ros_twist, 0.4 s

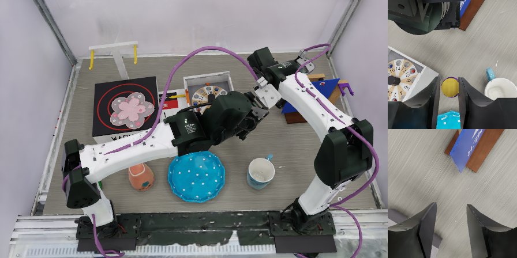R 372 -259 189, 49 -53 -69, -80 -59 -11, 37. L 222 -134 303, 61 -68 -40, -79 -58 -21, 22. Camera -193 7 938, 51 2 -86, -1 -100 -3

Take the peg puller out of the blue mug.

right_twist: {linear: {x: -0.029, y: 0.038, z: 0.022}, angular: {x: -0.04, y: -0.17, z: 0.47}}
right_gripper: {position: 0.038}
left_twist: {linear: {x: 0.094, y: 0.064, z: 0.034}, angular: {x: 0.12, y: 0.20, z: -0.34}}
left_gripper: {position: 0.000}
